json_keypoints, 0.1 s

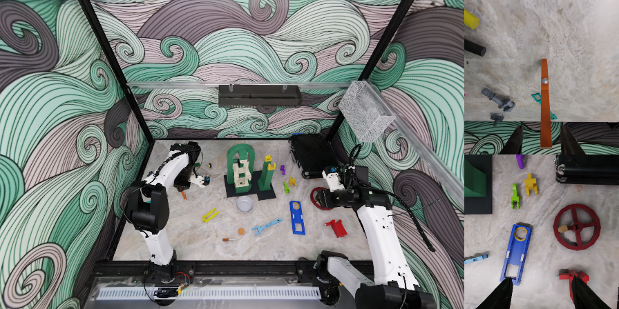R 236 -321 190, 47 6 -88, 13 -99 0, 60. L 327 289 125, 0 32 -95, -100 0 0, 37. Camera -126 57 887, 64 0 -76, 0 -100 0
{"right": {"points": [179.0, -328.1, 295.6, 230.6, -281.1, 190.1, 241.3, -360.4, 190.4]}, "left": {"points": [327.1, 250.1, 238.3, 298.7, 288.6, 124.5, 355.9, 288.7, 124.7]}}

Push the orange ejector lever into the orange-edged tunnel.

{"right": {"points": [179.0, -327.8, 295.6, 230.3, -280.9, 189.9, 241.0, -360.2, 190.2]}, "left": {"points": [323.1, 251.5, 237.1, 294.2, 290.6, 123.6, 352.4, 290.6, 123.8]}}
